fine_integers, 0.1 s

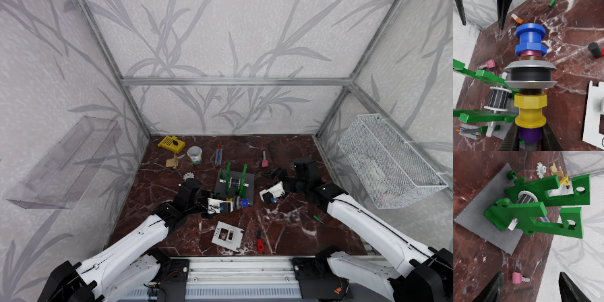R 291 -111 189, 48 65 -59, 53 33 78, 59. L 214 68 155, 32 -76 -56, -86 0 -50, 22. Camera -51 61 800, 64 -1 -77, -1 -100 0
29098,-11072,18912,11171,24065,13125,5935,21382,6783,15537,15813,-20357,13271,2176

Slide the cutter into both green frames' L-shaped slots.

29293,-11118,18929,11117,23971,13129,5948,24502,7917,16839,16235,-22346,14489,1086
